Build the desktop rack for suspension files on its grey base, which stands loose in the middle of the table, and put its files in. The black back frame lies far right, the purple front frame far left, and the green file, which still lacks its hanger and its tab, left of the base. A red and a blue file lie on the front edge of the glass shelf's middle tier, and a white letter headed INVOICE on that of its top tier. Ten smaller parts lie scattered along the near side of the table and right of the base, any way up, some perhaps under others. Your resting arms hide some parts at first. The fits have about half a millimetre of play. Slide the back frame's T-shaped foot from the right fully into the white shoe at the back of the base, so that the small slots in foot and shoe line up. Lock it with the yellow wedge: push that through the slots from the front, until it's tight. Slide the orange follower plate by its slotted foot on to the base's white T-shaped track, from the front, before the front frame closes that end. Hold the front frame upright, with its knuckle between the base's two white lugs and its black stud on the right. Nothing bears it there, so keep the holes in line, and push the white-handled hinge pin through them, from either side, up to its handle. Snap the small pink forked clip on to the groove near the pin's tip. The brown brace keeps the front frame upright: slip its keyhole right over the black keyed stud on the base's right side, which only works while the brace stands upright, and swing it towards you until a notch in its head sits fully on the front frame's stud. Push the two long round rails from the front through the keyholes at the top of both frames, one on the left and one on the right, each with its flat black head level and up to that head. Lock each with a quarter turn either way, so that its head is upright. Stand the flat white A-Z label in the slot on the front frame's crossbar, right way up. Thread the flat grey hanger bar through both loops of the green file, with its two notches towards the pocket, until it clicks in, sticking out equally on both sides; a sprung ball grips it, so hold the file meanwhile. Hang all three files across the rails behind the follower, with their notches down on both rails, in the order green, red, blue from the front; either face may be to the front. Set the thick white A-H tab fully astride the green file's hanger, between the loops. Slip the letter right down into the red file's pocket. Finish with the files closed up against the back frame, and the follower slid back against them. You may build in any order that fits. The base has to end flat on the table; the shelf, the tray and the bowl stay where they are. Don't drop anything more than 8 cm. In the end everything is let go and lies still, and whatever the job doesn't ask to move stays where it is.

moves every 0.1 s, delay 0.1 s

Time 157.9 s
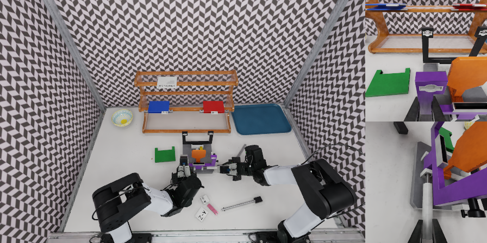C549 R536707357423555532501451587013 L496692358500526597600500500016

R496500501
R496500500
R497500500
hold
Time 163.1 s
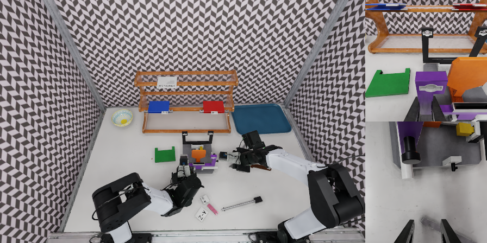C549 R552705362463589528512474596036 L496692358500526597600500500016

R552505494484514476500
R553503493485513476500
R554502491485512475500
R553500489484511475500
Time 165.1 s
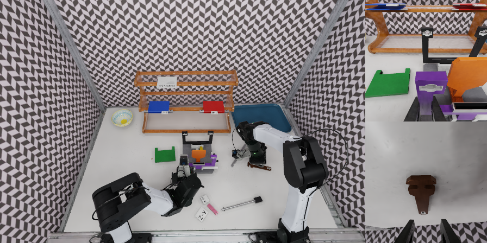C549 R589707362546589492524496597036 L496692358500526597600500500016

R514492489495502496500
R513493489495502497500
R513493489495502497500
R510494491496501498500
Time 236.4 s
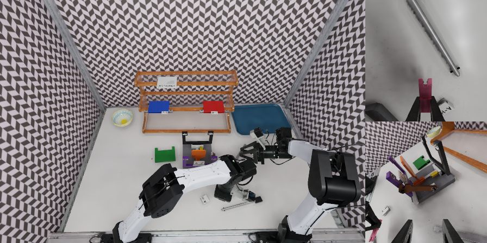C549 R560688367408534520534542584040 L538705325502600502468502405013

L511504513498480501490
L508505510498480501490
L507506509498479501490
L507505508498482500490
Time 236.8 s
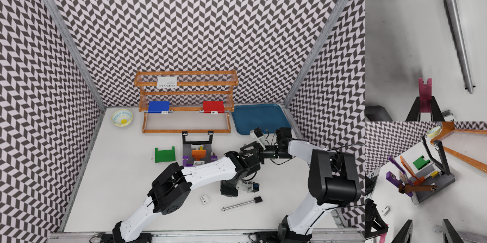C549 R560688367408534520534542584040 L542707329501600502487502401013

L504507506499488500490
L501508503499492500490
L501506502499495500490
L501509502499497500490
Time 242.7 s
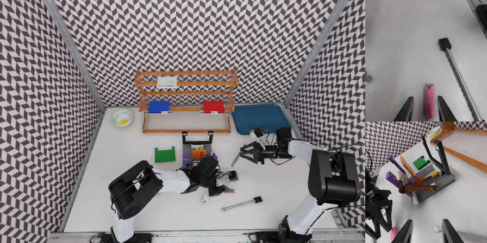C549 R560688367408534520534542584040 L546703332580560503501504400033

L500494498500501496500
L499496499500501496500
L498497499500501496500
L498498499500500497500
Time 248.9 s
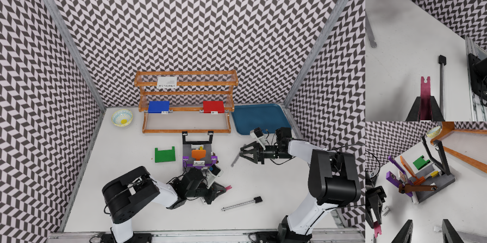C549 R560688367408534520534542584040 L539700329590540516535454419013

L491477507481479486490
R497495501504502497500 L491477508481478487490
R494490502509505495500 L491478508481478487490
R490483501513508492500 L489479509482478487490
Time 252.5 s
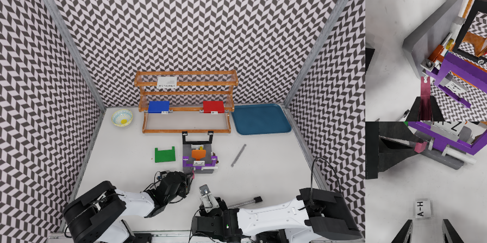C549 R521702318484569571592483536040 L505701345558548566503418557013

R496487505507502502500 L502492507502498497490
R496488505506502502500 L502490506502498497490
R497491503505501502500 L502491506502498498490
R500496503503501501500 L501492505502497498490
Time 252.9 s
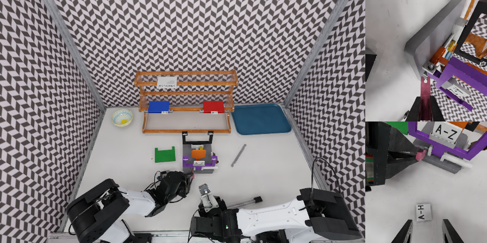C549 R519699319484566574592484534040 L505702346558548565503418558013

L501492506502497498490
L501492505501498498490
L501493505501498498490
R501502499 L500494504
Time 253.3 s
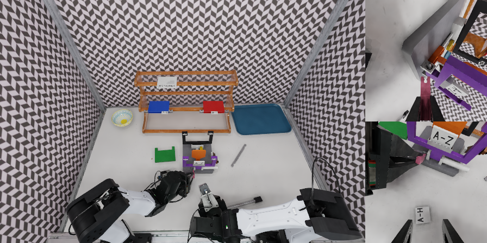C549 R519698319484564575593483533040 L506701346559547566502418557013

R501502499 L499497502
R502502499 L499498501
R501502499 L499498501
R501502499 L500498500
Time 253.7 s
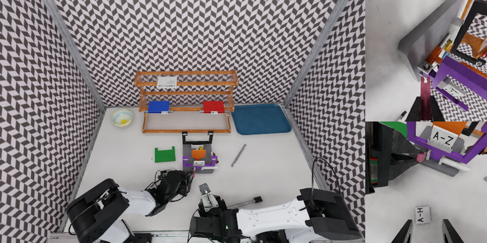C549 R519698319484564575593483533040 L506700347558547567500418557013

R501502499
R501502499
R501502500
R501501500
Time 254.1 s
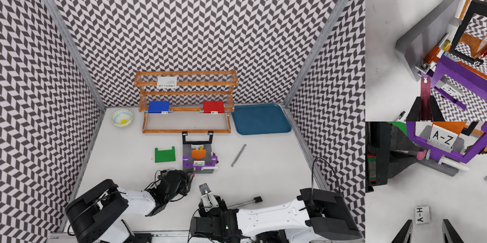C549 R520698319485564575593483533040 L506699347558546567500418557013

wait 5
L500501502
L501502503
L501504504
L500505505
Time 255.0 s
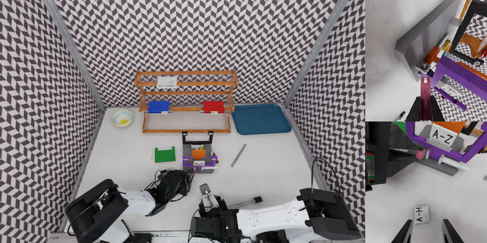C549 R520699319485564575593483533040 L506699347558546567500418557013

L500506504
L501505503
L502503501
L502502501
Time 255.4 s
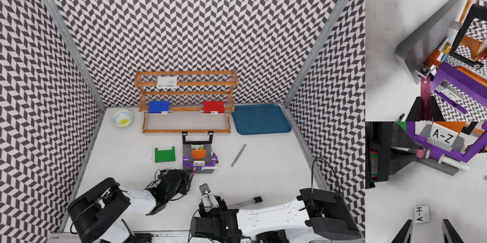C549 R520699319485564575593483533040 L506700349557547568499418557013

L502502501
L501503501
L501503500
hold
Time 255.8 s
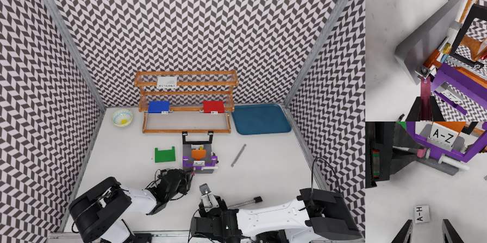C549 R520699319485564575593483534040 L506701349557546568499418557013

hold
hold
hold
L499502499
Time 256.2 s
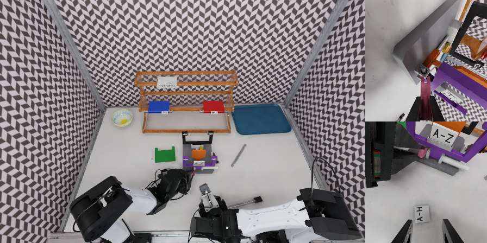C549 R520699319485564575593483534040 L506700349558546568499417556013

L499502499
L499502499
hold
hold
L499502499
L499502499
L499502499
L499502499
L499502499
L499502499
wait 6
L500500501
L500501502
L500502502
L500502503
L500499503
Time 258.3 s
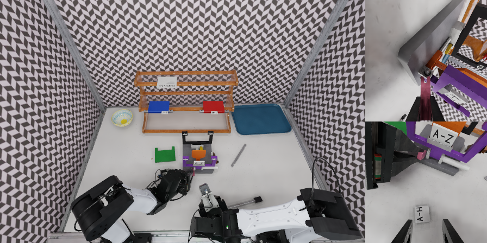C549 R520699319484564575593483534040 L506702349557547567501418557013

L501497503
L501495503
L501495503
L501495503
L502496502
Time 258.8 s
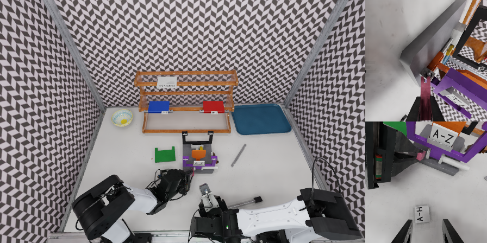C549 R520699319484564575593483534040 L505702349557548567501418558013

L502496503
L502497503
L502499504
L502500504
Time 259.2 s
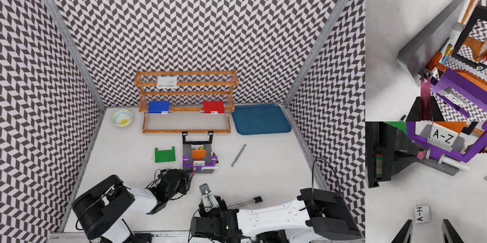C549 R520699319484564575593483534040 L505702349557547567500418557013

L502500505
L502498505
L502498506
L502498506
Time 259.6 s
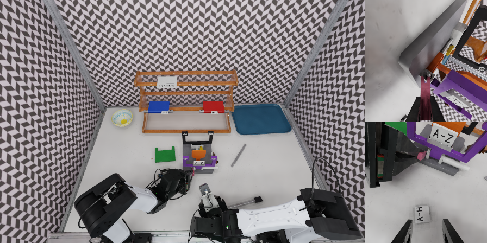C549 R520699319484564575593483534040 L506703350558547566501418557013

L501499507
L501500507
L501500508
L501501509
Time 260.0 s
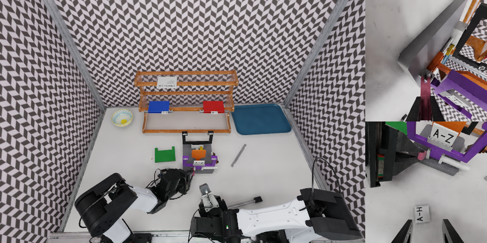C549 R520699319484564575593483534040 L506703350559547566501418557013

L500502510
L500502510
L500502509
L499502509
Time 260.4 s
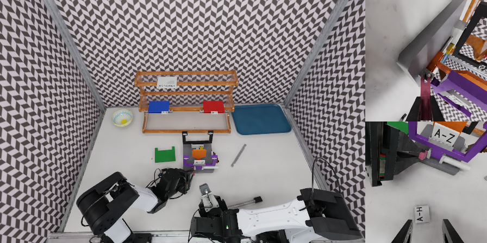C549 R520699319484564575593483534040 L506703350560546566500418557013

L499503509500498502490
L499503508500498502490
L499502508500498502490
L499502508499497502490
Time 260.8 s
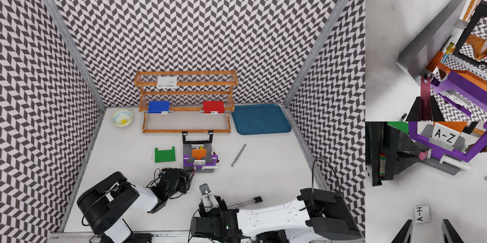C549 R520699319484564575593483534040 L506703350560545565501418557013

L499503508499497502490
L499502508499497502490
L499502508499497502490
L499502508499497502490
L499502508499497502490
L499502508499497502490
L499503508499497502490
L500501504500499501490
L500500499500500500490
L500500499
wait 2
L501499497
L501498494
L501496493
L500495493
L499494493
L499495493
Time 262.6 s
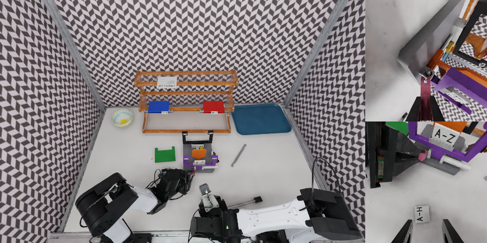C549 R520699319484564575593483534040 L507702349560545566501417556013

L499496493
L498497493
L497498495
L497500496
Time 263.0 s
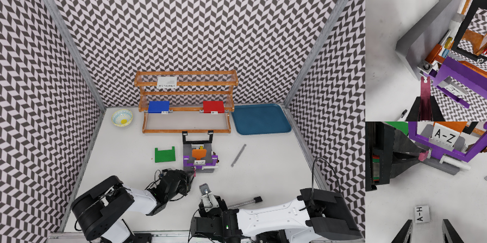C549 R520699319484564575593483534040 L507700348561544566501417555013

L497501497
L497502498
L497501498
L497501498
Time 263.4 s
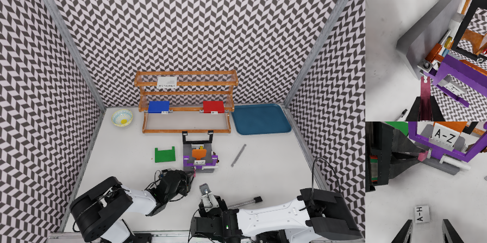C549 R520699319484564575593483534040 L507700347561545566501417555013

L498500498
hold
hold
hold
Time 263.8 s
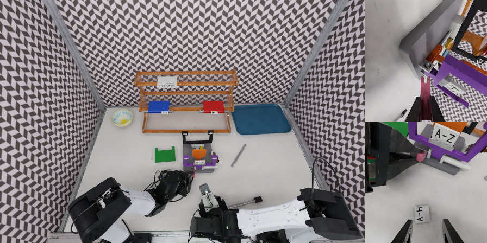C549 R520699319484564575593483534040 L506700347560545566500417556013

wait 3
L500500503
L499500505500498501490
L499501506
L501500507
L502499508500498501490
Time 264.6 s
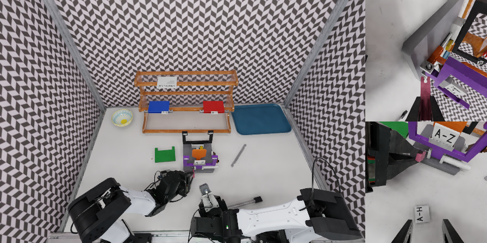C549 R520699319484564575593483534040 L506701347559546566501418557013

L503499510
L503499509
L503500508
L501501507
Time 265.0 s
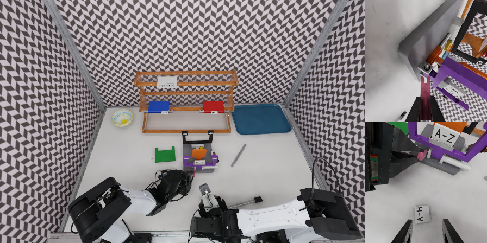C549 R520699319484564575593483534040 L506700348559546567501418557013

L501501506
L502500507
L502500507
L501500506
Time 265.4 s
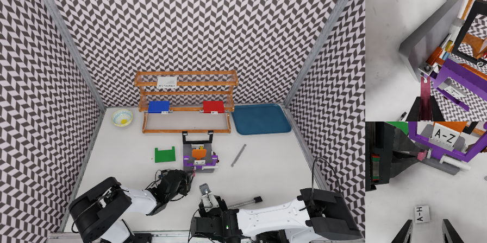C549 R520699319484564575593483534040 L506701348558547567501418557013

L500500503
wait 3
L501500501
L501500502
L501501502
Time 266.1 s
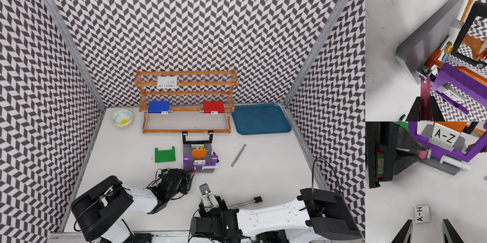C549 R520699319484564575593483534040 L507701349557547567500418557013

L500501502
hold
L502498501
L503497500
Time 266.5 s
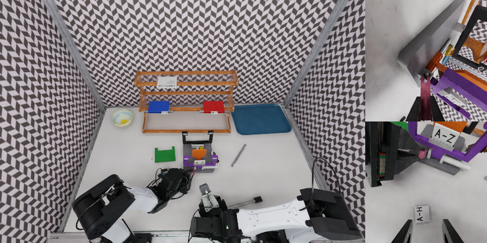C549 R520699319484564575593483534040 L506702350556548567501418558013

L503497500
L502497500
L502498500
hold
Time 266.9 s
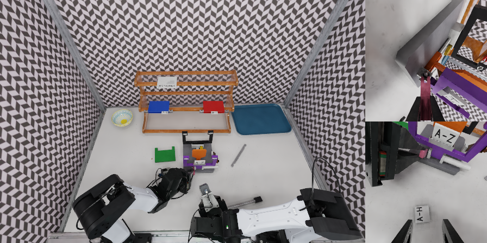C549 R520699319484564575593483534040 L506702350557547568500418557013

L501500501
L501501502
L500502503
L500502503
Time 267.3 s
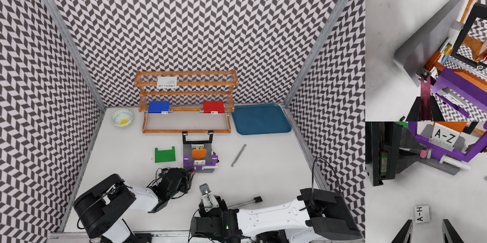C549 R520699319484564575593483534040 L507702351557547567500418557013

L500502503
L500501503
L500501503
L500501503
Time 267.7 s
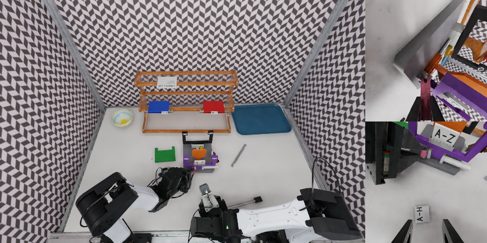C549 R520699319484564575593483534040 L506702352557547567500418557013

L500501503
L501501503
L500501503
L500502504
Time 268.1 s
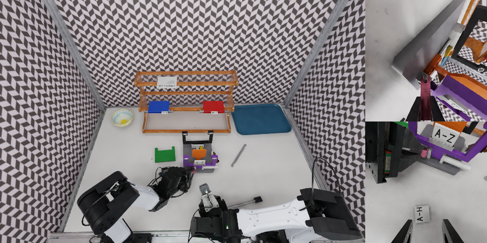C549 R520699319484564575593483534040 L507703352558547567500418557013

L499503504
L499502503
hold
hold
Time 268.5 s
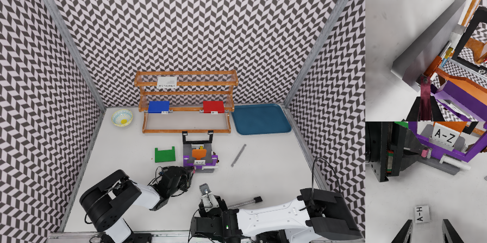C549 R520699319484564575593483534040 L507703353558547567500418557013

hold
L499500500500500500514
L500500500500500500512
L498497496500500500510
L496496492
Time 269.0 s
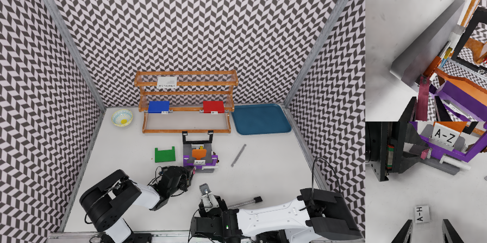C549 R520699319484564575593483534040 L506703353558546567500418557025

R496498503498493498500 L492494487
R492495506497486496500 L489493483
R489494506495480493500 L485495480
R486495504494476491500 L484497480498500502500
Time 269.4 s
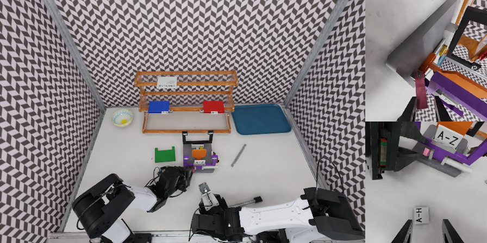C549 R520698320482565573590481539040 L505699352559544568499416555025

R484498501493473489500 L482500482499499507500
R484501500492472488500 L480503485500497511500
R482500499492471488500 L472505490500495515500
R479498499492471489500 L464507494501494519500
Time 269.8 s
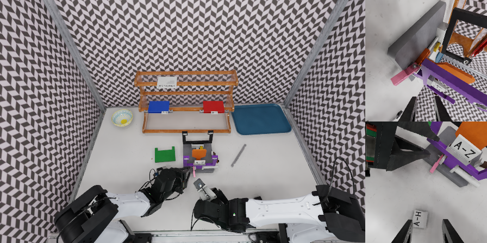C549 R518697323475572564577475558040 L501695348557543570500415552025

R474493499492471492500 L455509499500493521500
R473492499493472493500 L449510504500493523500
R479496497494477494500 L457513503499495520500
R482500496494479493500 L459513504498497520500
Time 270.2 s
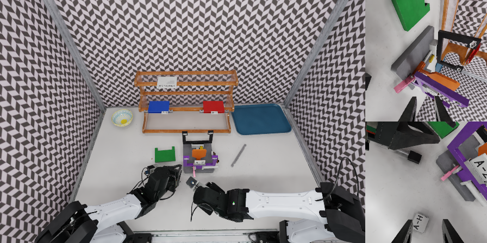C549 R513695325468578553559473576040 L490692350546547575508413549025

R483503496494480492500 L460510506498498519500
R482502498493480493500 L456505510498498519500
R485501498494485495500 L472501506499500514500
R486501498494485495500 L475500507498502513500
